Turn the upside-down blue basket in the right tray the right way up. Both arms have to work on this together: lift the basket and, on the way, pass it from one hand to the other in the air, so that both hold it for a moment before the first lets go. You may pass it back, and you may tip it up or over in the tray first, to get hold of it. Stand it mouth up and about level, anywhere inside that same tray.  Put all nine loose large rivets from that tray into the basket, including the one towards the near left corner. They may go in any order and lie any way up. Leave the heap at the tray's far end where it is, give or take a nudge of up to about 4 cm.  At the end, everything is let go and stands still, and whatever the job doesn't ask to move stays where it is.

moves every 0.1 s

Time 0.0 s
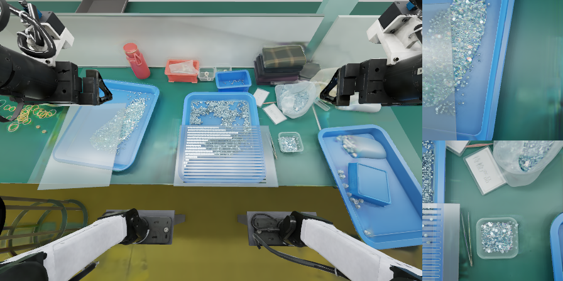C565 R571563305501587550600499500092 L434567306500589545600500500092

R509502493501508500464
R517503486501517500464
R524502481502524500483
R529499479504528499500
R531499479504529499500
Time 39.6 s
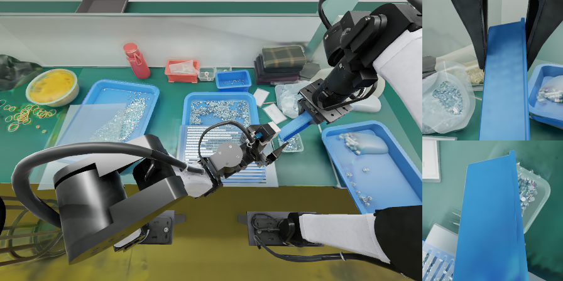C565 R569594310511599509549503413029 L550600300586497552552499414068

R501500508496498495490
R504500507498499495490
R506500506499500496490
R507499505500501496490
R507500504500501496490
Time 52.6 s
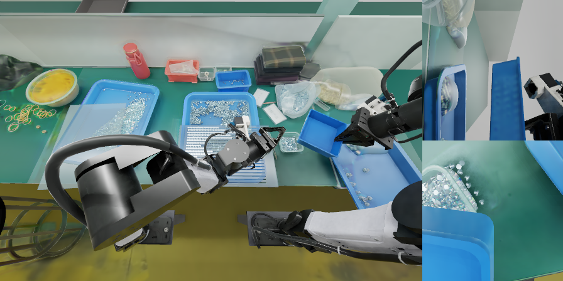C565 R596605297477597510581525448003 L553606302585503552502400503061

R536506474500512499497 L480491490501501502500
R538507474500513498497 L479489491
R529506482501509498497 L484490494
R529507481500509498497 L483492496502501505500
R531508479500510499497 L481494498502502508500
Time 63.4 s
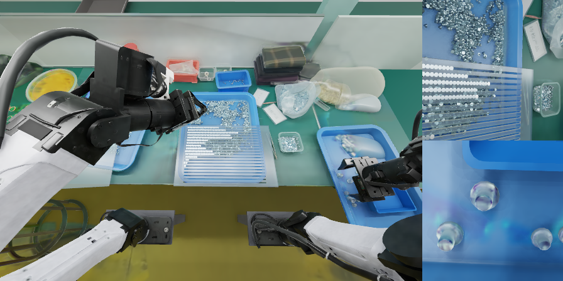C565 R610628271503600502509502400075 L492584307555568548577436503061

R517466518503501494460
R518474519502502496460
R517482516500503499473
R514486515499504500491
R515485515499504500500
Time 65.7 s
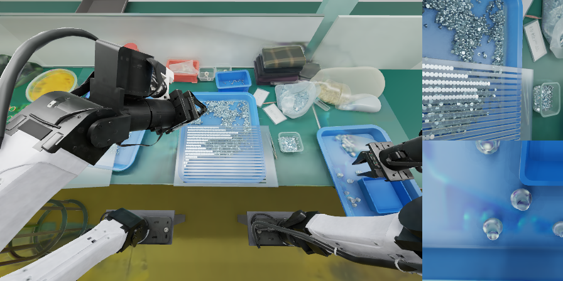C565 R614618279498600499508499400028 L492584307555568548577436503061

hold
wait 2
R500515500
R500527500
R497536497
R491531493497500504500
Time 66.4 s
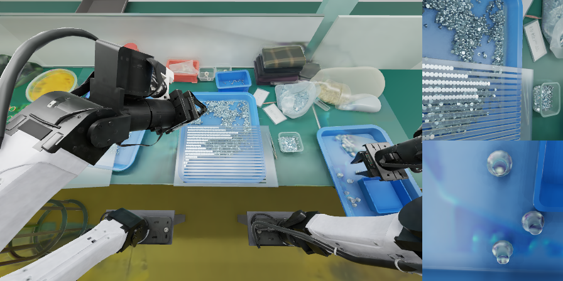C565 R617622280503600502508502400028 L492584307555568548577436503061

R491530493496500505500
R491530493496500505500
R491531493496500505500
R490529492496500505500
R491526493496500505500
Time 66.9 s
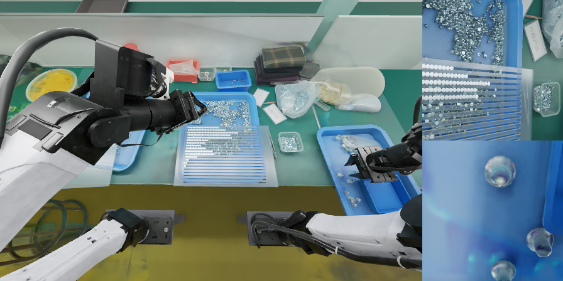C565 R617628280503600502508502400028 L492584307555568548577436503061

R491525493496500505500
R491525493496500505500
R490524492496500505500
R490524492496500505500
R490521492496500505500
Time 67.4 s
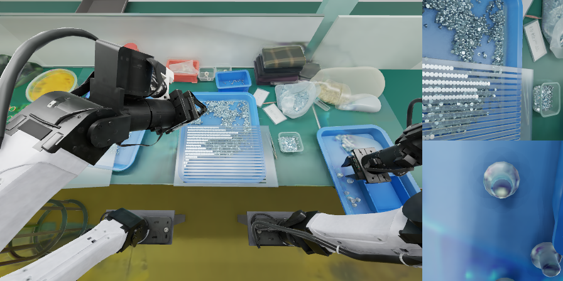C565 R617632281503600502508502400028 L492584307555568548577436503061

R490518492496500505500
R491516493496500505500
R491516493496500505500
R491515493496500504500
R491515493497500504500
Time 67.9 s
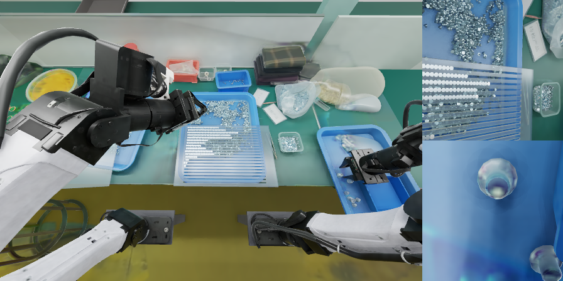C565 R616634280501600501508501400028 L492584307555568548577436503061

R493512494497500503500
R496507497
R498503499
hold
R499501500500500500472
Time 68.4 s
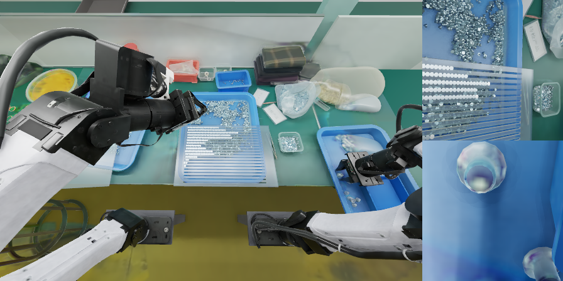C565 R615637278499600499508499400021 L492584307555568548577436503061

R500500500500500500472
R500500500500500500486
R500500501500500500486
R500500500500500500486
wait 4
R505480504505500494490
R509461508511500488490
R525450502510502488490
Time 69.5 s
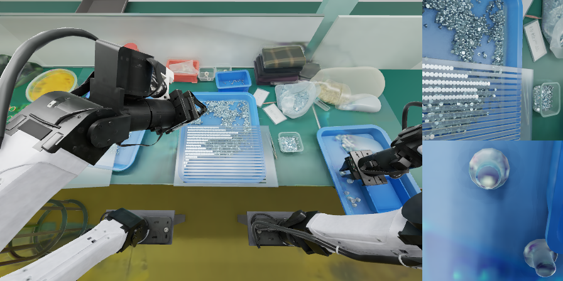C565 R616631279505600503508503400014 L492584307555568548577436503061

R537450493507503491490
R545468487503504497490
R548483484501503499490
R544495482498502502490
R531496487
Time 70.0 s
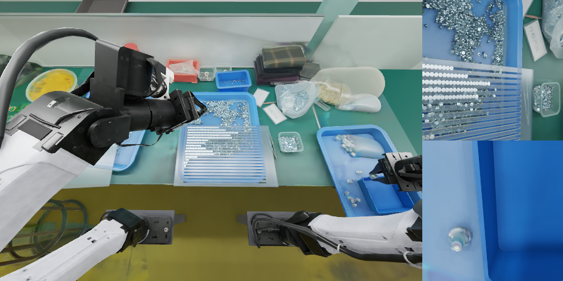C565 R631624274507600503501503400014 L492584307555568548577436503061

R529502488499500502490
R530508486498500503490
R521522487498500505490
R509531490498500506490
R503521495499499503490
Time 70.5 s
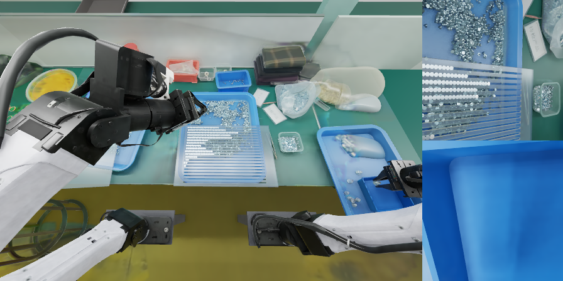C565 R638632270500600499499499400014 L492584307555568548577436503061

R500511495
R500503495
R502501496500499500514
R502501496500500501508
R502500496500500501506
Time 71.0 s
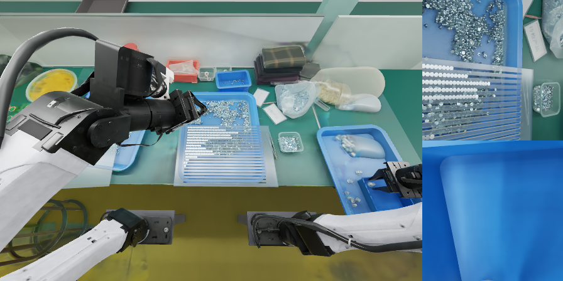C565 R637634270499600499500499400023 L492584307555568548577436503061

R502500496
R502499497
R502499498
hold
R505483501503500495500
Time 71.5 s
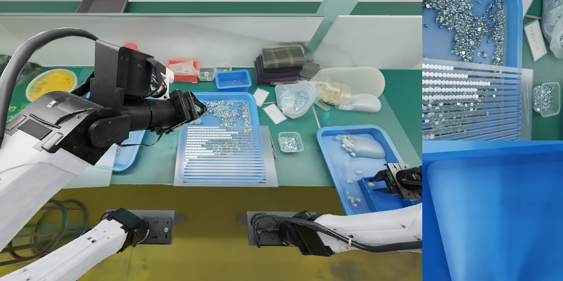C565 R638634269498600499500499400022 L492584307555568548577436503061

R508467504505500489500
R504456506506500486500
R497450507506501485500
R479465509503503490505
R465484508500505496505
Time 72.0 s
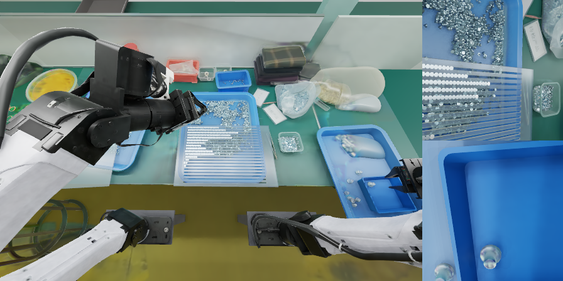C565 R639622270512599504499504400024 L492584307555568548577436503061

R462496508499505500500
R468501506499506500500
R475501504499506498500
R479501505499506498500
R484500505500505497500
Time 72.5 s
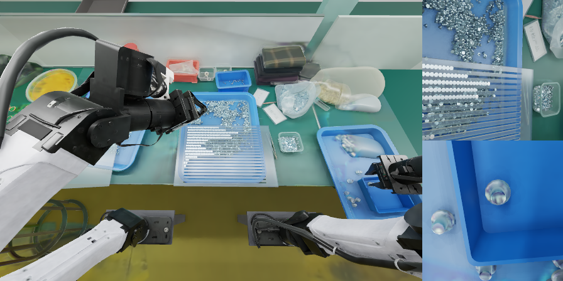C565 R625624272509600500496501400027 L492584307555568548577436503061

R488500504501505497500
R489499503501504497500
R490498504501503497500
R490498504500503496500
R490498504500503496500
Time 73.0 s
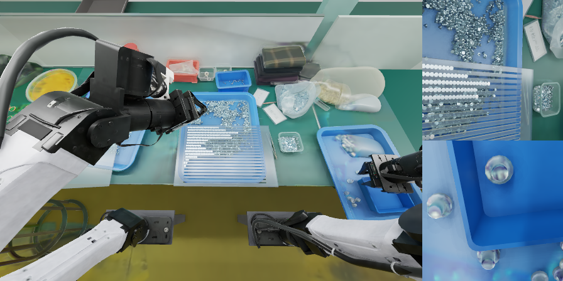C565 R622625273509600500493500400027 L492584307555568548577436503061

R491498503501503497500
R494497503501502497500
R496496503501501497500
R497496503501501497500
R498496502501501497500
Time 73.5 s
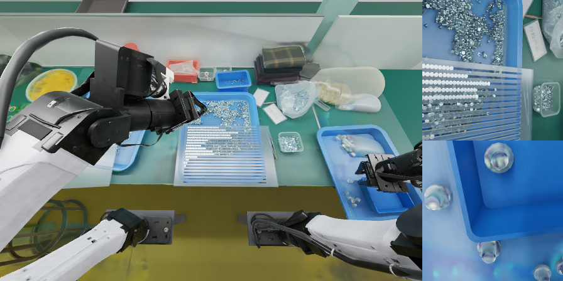C565 R620626273510600499492500400027 L492584307555568548577436503061

R498496502501501497500
R498496502501501497500
R498496502501501497500
R499498501
hold
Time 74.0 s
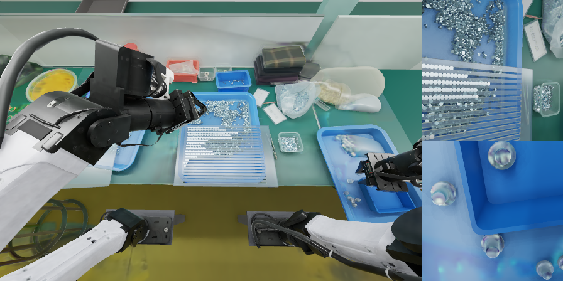C565 R620624273513599500491501400027 L492584307555568548577436503061

hold
hold
R501510500
R503517500
R501521499
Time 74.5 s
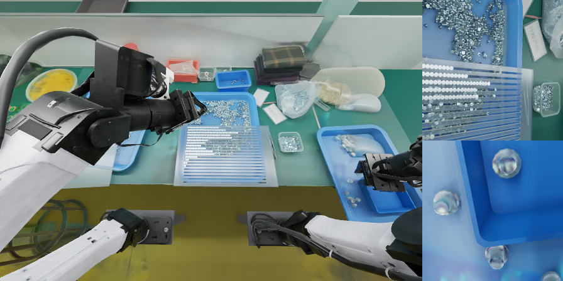C565 R621627274515599501490503400027 L492584307555568548577436503061

R500522498498500503500
R499521497498500504500
R500518497498500503500
R500516497
R500516497498499503500
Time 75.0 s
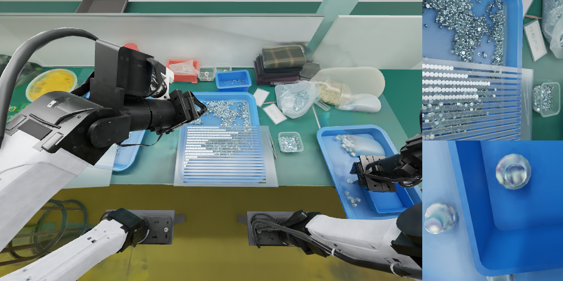C565 R621632275515599501490503400027 L492584307555568548577436503061

R499516497498499503500
R499515497498499503500
R499513497498499503500
R499510497498499503500
R499508497499499503500
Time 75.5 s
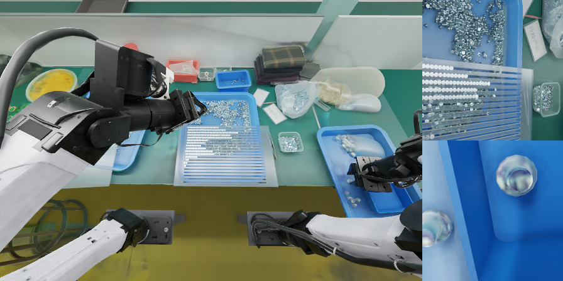C565 R621635275515599501490502400027 L492584307555568548577436503061

R499507497
R499507497
R499507497
R499506497
R499503498
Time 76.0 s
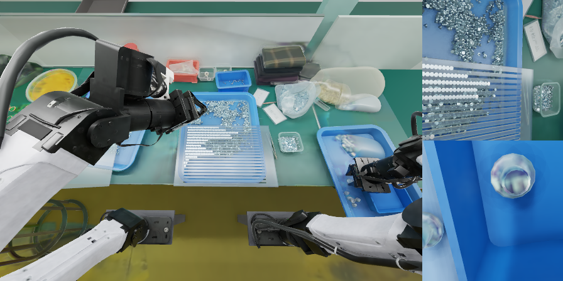C565 R621636274513599500491501400027 L492584307555568548577436503061

hold
hold
R500500501500500500473
R500500501500500500473
R500500501500500500484
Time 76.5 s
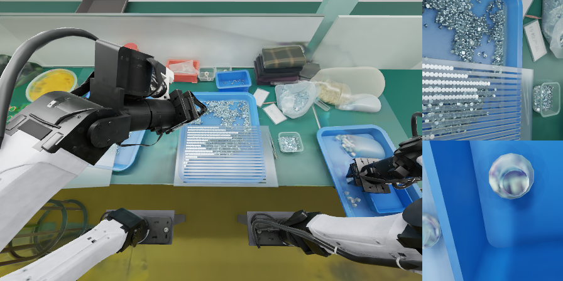C565 R621636274513599500491501400016 L492584307555568548577436503061

R500500500500500500484
R500500501500500500484
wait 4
R504482503504500494490
R509463507509500488490
R520452501508499489490
R529449493506497494490
R538466485501495502490
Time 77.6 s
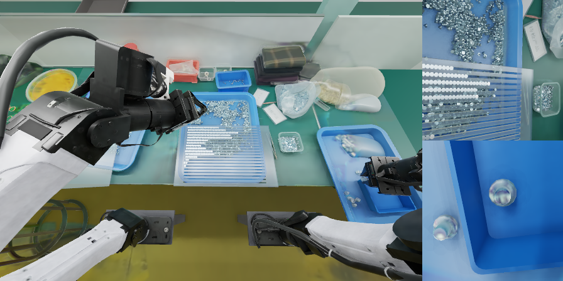C565 R627625272518598505491507401016 L492584307555568548577436503061

R542480483499492506490
R537493483497491509490
R528506485497491509490
R524512488497491507490
R512522492498493507490
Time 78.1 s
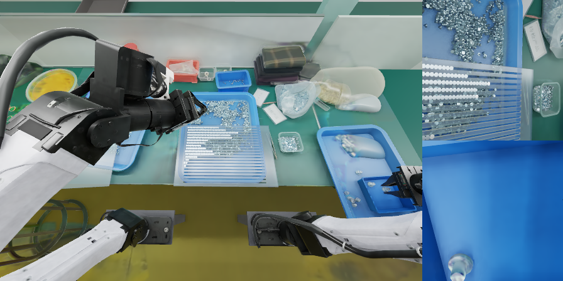C565 R638628265503600500497500400016 L492584307555568548577436503061

R503529495498495506490
R500518498499497503490
R499508499
R498501499500499501514
R499499499501499500506
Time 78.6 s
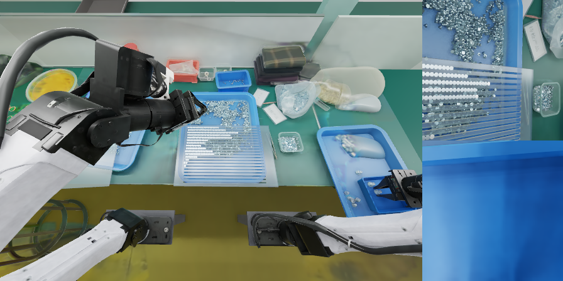C565 R639634264499600498500498400021 L492584307555568548577436503061

hold
hold
hold
hold
hold
R504483501502501494500
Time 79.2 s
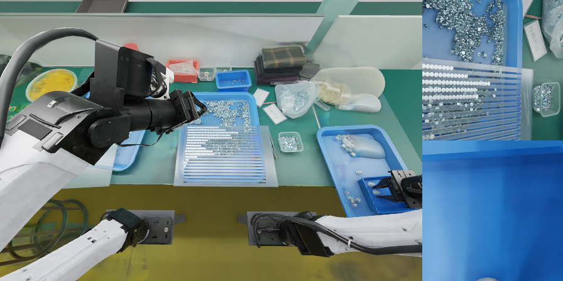C565 R638634264498600498500498400022 L492584307555568548577436503061

R507468503504501489500
R504457502504500486500
R500454501504499486500
R483470496501498491506
R470486492499496496506
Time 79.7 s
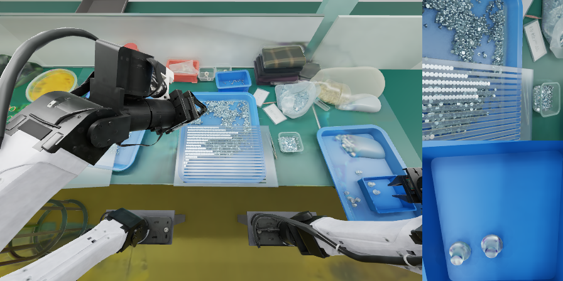C565 R637621263512599504501504400026 L492584307555568548577436503061

R468496492497496499500
R474500494497496500500
R479502496497496499500
R482503497497496499500
R486502498497496498500
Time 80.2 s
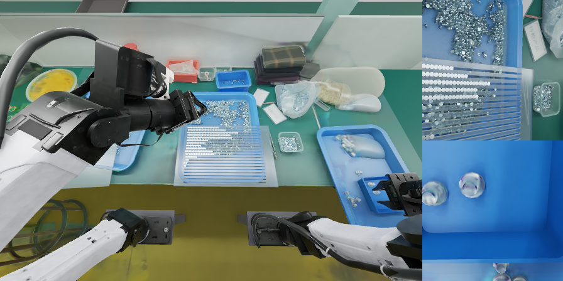C565 R626623260510599503504502400027 L492584307555568548577436503061

R490500498497497497500
R492500498497497497500
R493499498498497497500
R494499499498498498500
R493499499498498498500
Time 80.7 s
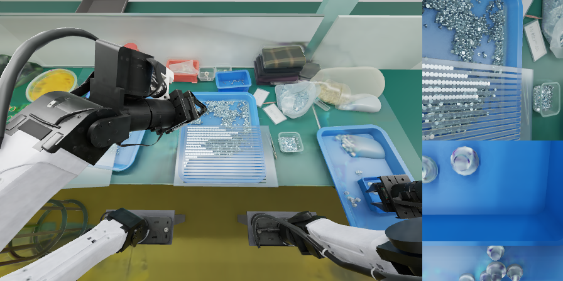C565 R623625259510599502506502400027 L492584307555568548577436503061

R494499500498498498500
R497498500498498497500
R500497501498498497500
R501497501498498498500
R501497501498498498500
